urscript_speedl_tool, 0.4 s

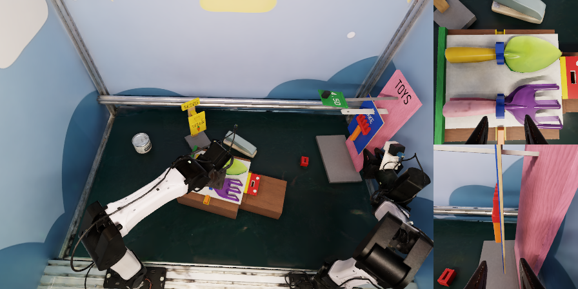R 523 754 474, -3 14 99, 100 0 3, 33. L -22 787 406, 16 87 46, 96 -2 -29, 41. Camera 963, -1 83 56, 100 1 0

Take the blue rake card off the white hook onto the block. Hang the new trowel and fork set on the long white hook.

speedl(in_tool([-0.002, -0.003, 0.002, 0.01, -0.01, 0.02]), a=5) # right
rq_move(168) # right
speedl(in_tool([0.000, 0.000, 0.000, 0.01, 0.00, 0.01]), a=5) # left
rq_move(147) # left
